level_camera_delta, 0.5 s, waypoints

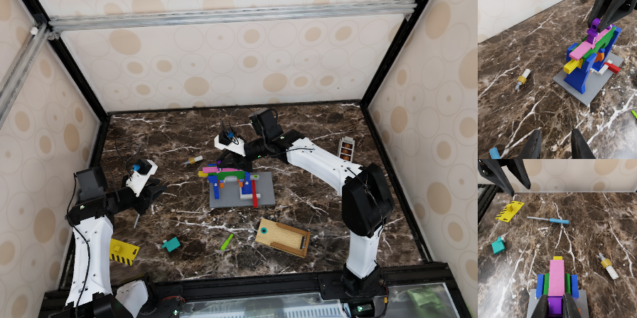R -55 730 457, -87 49 -7, -7 1 100, 12. L -233 727 376, 60 52 61, 72 -1 -69, 28. Camera 927, 0 84 54, 100 0 0

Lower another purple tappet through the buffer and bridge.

R500517500500500500488 L500500500500500500500
